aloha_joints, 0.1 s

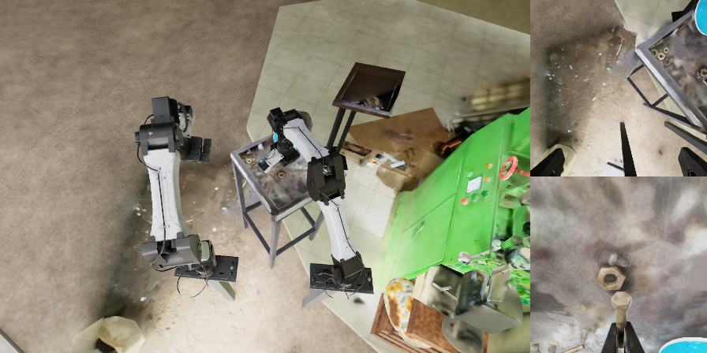R joints 28 139 127 -82 1 -102, 404 -12 58, -4 -3 -100, 76 65 -5, 7. L joints 13 76 97 -85 7 12, 268 271 302, 47 -1 -88, -1 -100 1, 95. Camera -191 20 988, 50 3 -87, 8 -100 1
[0.235, 1.323, 1.694, -1.476, 0.126, 0.207, 1.00, 0.492, 2.421, 2.221, -1.424, 0.011, -1.786, 0.07]

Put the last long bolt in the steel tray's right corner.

[0.235, 1.323, 1.694, -1.476, 0.126, 0.207, 1.00, 0.482, 2.229, 1.913, -1.299, 0.013, -1.675, 0.02]
